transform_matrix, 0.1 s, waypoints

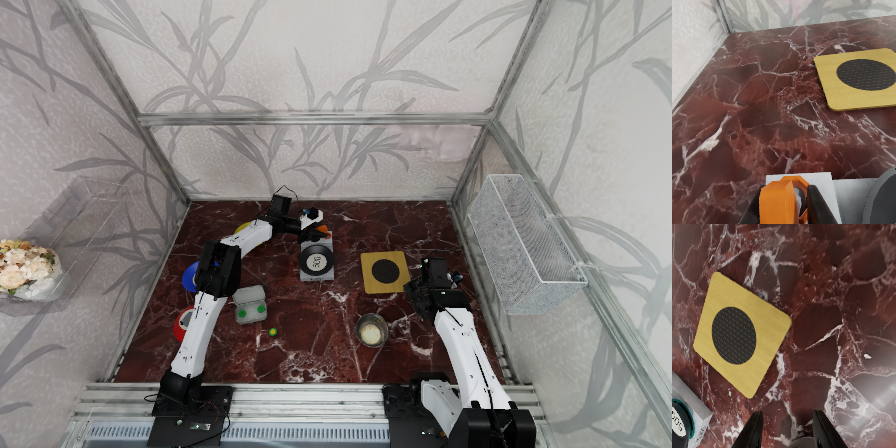R 256 -308 122, 48 -1 -88, -77 -48 -42, 35. L 528 -27 67, 7 -92 -39, -100 -4 -9, 23. Camera -107 -85 905, 63 1 -78, 1 -100 -1
right matrix: 0.422 -0.768 0.482 0.256 -0.875 -0.484 -0.006 -0.308 0.237 -0.419 -0.876 0.122; gripper: 0.035
left matrix: -0.071 -0.995 0.070 0.528 -0.396 -0.036 -0.918 -0.027 0.916 -0.092 -0.391 0.067; gripper: 0.023

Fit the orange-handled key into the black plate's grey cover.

right matrix: 0.421 -0.771 0.477 0.256 -0.877 -0.481 -0.005 -0.309 0.233 -0.416 -0.879 0.123; gripper: 0.037
left matrix: -0.086 -0.995 0.040 0.524 -0.366 -0.006 -0.931 -0.014 0.927 -0.095 -0.364 0.080; gripper: 0.033
